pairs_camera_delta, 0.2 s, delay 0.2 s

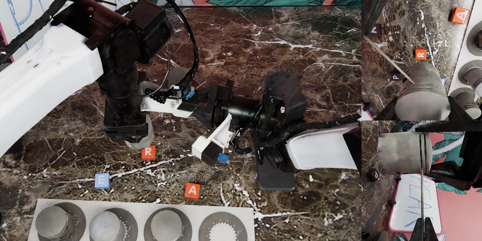R 5 -37 656, -97 -19 14, -3 -50 -87, 2. L -85 5 626, 4 46 89, 3 89 -46, 59. Camera 713, -2 -48 -88

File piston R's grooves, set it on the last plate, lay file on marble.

R: position x=-2 y=+0 z=-1 rotation rx=+0.3 ry=+0.0 rz=+0.2 grip=-2 | L: position x=-5 y=+7 z=+1 rotation rx=-0.8 ry=+10.5 rz=+22.7 grip=-40
